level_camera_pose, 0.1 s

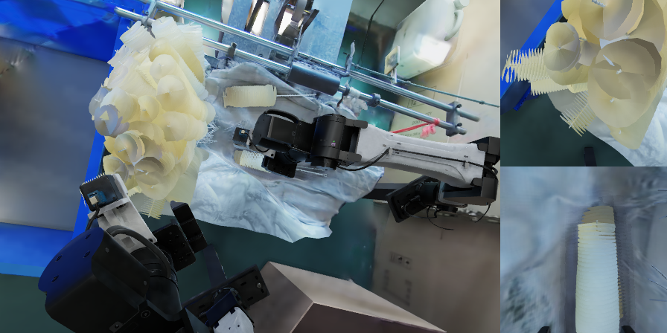R 186 683 60, -17 98 -6, 28 11 95, 39. L -61 449 -59, -18 90 40, 90 -1 43, 95. Camera 754, 20 98 5, 98 -20 0
R547671265483598494528511595039 L485612235482590540590499543095

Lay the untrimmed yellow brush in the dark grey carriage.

R550658272481598501522503597046
